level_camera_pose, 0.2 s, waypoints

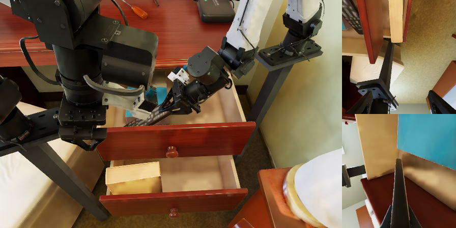R -19 479 390, -79 61 -11, 60 80 9, 17. L -151 334 231, -19 98 -2, 14 1 -99, 81. Camera 842, 0 79 62, 100 0 0
R495620348421561489560580509017 L462583308481598498514501401081

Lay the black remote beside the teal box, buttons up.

R494622348421561488560579508000
